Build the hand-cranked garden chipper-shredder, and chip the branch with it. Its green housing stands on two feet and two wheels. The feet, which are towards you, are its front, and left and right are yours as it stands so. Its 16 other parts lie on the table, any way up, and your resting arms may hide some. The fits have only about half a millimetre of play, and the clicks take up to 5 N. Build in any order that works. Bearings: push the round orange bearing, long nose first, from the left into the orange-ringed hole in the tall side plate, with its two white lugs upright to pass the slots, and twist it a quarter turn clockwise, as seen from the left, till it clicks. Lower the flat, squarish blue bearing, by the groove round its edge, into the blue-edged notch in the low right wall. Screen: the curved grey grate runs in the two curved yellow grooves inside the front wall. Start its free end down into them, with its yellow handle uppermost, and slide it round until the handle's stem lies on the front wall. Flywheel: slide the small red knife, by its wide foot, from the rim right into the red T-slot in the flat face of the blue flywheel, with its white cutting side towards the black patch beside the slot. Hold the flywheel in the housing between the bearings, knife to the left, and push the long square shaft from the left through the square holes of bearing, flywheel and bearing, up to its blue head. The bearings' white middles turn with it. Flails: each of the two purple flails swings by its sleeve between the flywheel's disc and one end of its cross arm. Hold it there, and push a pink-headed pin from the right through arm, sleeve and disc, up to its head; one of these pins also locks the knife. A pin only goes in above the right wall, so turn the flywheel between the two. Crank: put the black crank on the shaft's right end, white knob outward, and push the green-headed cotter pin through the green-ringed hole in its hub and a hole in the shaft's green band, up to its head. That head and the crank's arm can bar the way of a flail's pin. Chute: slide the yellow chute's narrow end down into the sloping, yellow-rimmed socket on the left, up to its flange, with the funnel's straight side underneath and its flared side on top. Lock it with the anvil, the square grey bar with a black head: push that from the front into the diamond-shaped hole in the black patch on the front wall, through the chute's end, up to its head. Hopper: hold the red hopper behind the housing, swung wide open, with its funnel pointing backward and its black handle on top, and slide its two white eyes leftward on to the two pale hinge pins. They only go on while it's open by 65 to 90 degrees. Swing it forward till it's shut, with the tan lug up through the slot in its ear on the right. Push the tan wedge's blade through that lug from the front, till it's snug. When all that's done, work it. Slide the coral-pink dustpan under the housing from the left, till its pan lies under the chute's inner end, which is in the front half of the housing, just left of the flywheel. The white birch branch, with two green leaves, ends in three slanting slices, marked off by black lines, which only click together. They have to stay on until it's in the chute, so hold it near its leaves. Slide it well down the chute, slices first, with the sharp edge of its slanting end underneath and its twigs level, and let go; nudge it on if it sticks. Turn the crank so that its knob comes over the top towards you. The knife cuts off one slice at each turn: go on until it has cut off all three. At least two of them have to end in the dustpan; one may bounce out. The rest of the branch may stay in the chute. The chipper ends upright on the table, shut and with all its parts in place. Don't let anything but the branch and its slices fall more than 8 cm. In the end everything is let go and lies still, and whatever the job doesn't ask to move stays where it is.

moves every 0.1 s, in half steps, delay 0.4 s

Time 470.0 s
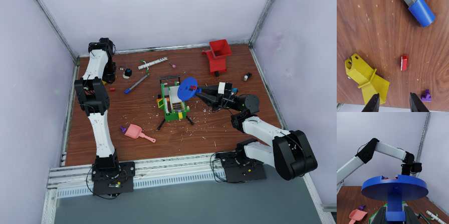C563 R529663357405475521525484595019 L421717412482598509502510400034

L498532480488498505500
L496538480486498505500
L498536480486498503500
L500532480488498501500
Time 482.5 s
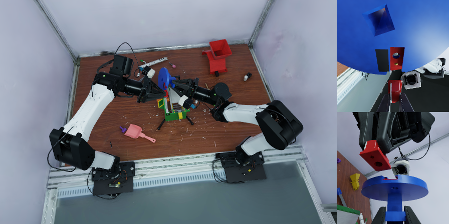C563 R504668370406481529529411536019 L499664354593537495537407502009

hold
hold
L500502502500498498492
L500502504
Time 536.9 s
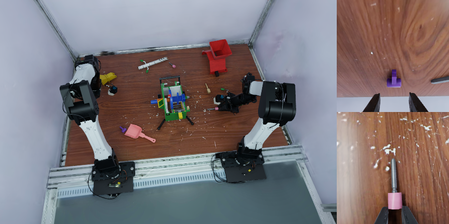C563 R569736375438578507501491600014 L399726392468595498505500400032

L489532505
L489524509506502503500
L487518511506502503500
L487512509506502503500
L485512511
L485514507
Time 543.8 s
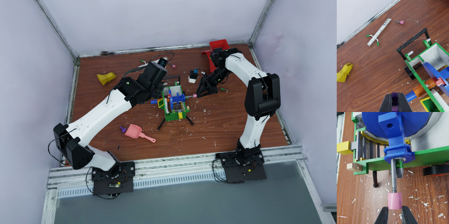C563 R537704376441576474495529596014 L488671376505566575588533465006

R459472504502498520490 L558486507544458460495
R459472506502498520490 L564496504546460458495
R459472506502498522490 L543504508546458456495
R459472506502498522490 L529500511546458456495
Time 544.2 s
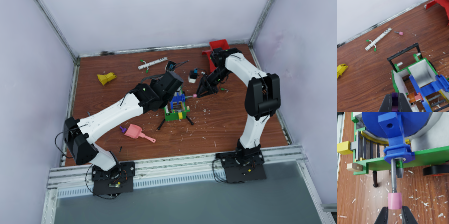C563 R537704376441576474495529596014 L497672375502558582593528478006

R459472506502498522490 L515486511538466459495
R459472506502498520490 L509484511535472463495
R461472505502498520490 L503484508531476467495
R463474505502498522490 L501488506527480472495
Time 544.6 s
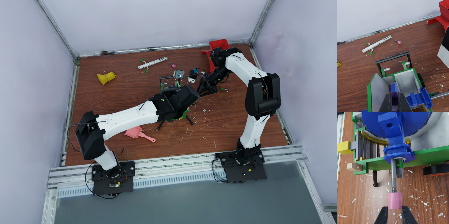C563 R537704376441576474495529596014 L507679374495545589598520495006

R463474505502498522490 L504490504520486480495
R463474505502498522490 L502490502516490483495
R465474505502498522490 L502490502513492487495
R463474505502498522490 L502496502511494489495
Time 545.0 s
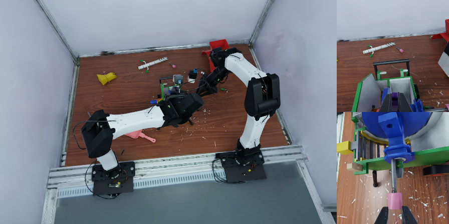C563 R536704376441577474495529596014 L508682375489533594599507509006

R463474505502498522490 L504498502509494491495
R465474505502498522490 L504498500509496491495
R465474505502498522490 L504490500509496491495
R465474505502498522490 L502486500509496491495
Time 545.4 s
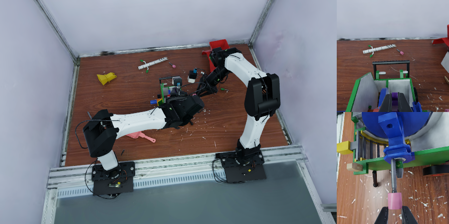C563 R536704376441577474495529596014 L508684375487531594599504512006

R463474505502498522490 L502482500509496491495
R463474505502498522490 L502482500509496493495
R465474505502498522490 L502482500509496493495
R465474505502498522490 L502482500507496493495
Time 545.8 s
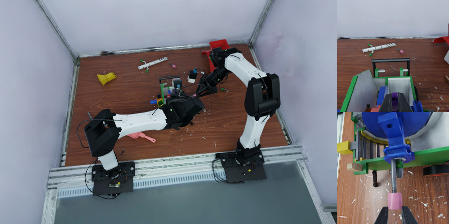C563 R536704376441577474495529596014 L508686375487531594599504512006

R463474505502498522490 L502484500507496495495
R463474505502498522490 L500488500505498494495
R465474505502498522490 L502490500
R465474505502498522490 L502492500
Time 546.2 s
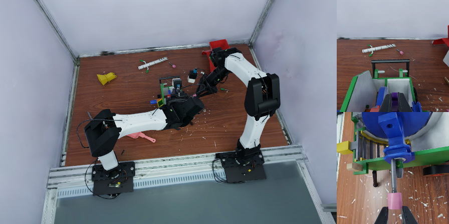C563 R536704376441577474495529596014 L508685375487529595599502513006

R465474505502498522490 L500494500
R463474505502498522490 L500496500
R463474505502498522490
R465474505502498522490
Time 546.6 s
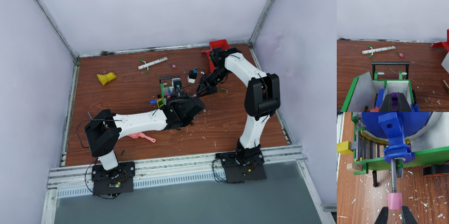C563 R536704376441577474495529596014 L509684375486528595599500514006

R465474505502498522490
R463474505502498522490
R463474505502498522490
R465474505502498522490
R465474505502498522490
R463474505502498522490
R500500500500500500490 L500500500
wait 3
R498496500
R498496500
R510506497 L496484502
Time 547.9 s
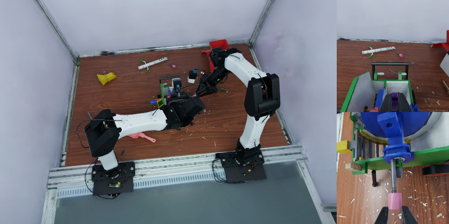C563 R536704376442577474495528596014 L509684375486527595599499514006

R522516496 L492466503498500502495
R522504500497502510490 L490466503
R522490502499500514490 L494472501
R506476503499498514490 L494500501
R492470501499500514490 L496518504495500506495
R484468499497500512490 L498526504495500506495
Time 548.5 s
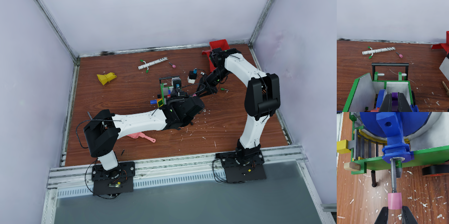C563 R537705376440575474494528596014 L508681375487527595599498514006

R486472499497500510490 L498530504495500506495
R484478497495500508490 L498530504495500506495
R484486495496500504490 L498526504495500506495
R486492495494502501490 L500522504
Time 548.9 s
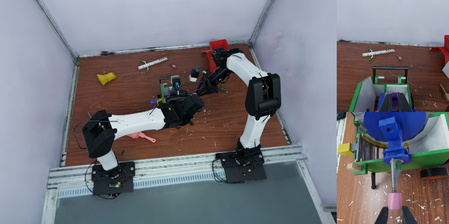C563 R536702378435572475493526596014 L508679375487527595599498514006

R486494497 L500522504
R488494499 L500522504
R488494501 L500522504495500506495
R494494503 L500522504496500504495
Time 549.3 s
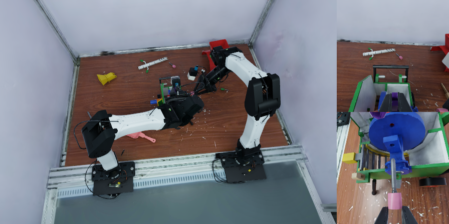C563 R533700377434570474490526596014 L508680375487527595599498514006

R500494504 L500520504
R503494506 L500516502
R506494505 L500508502
R506494505
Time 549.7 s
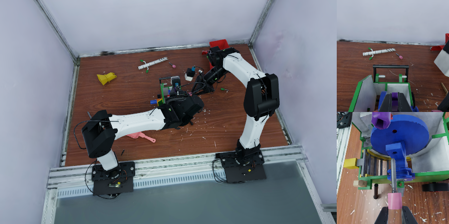C563 R530700376434570473490527596014 L508681375487527595599499514006

R506494505
R504496504
R504498502
hold
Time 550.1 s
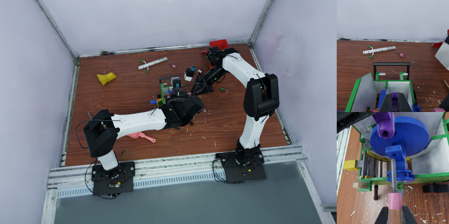C563 R530700376434570474491527596014 L508683375486529595599500514006

R504500498
R504500498
hold
hold
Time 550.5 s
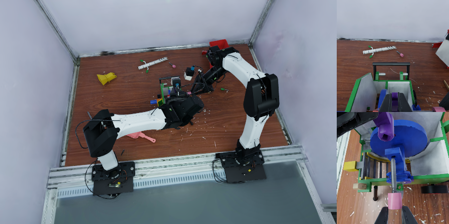C563 R529700376433570474491527596014 L508683375486529595599500514006

hold
hold
hold
R500502502504500500490
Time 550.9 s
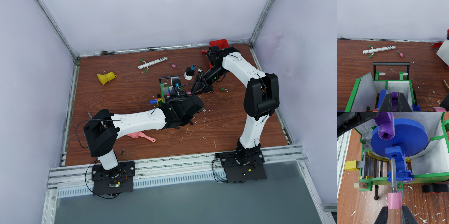C563 R530700376434570473491528596014 L508683375486529595599500514006

R498506502506500499490
R498506502506500499490
R500506500
R500506498
R500504496
R500504496
R500504496
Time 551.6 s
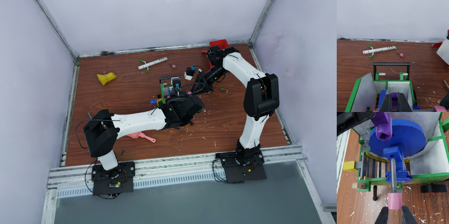C563 R530700377433570474491527596014 L508683375486529595599500514006

R502504496
hold
hold
R502494500
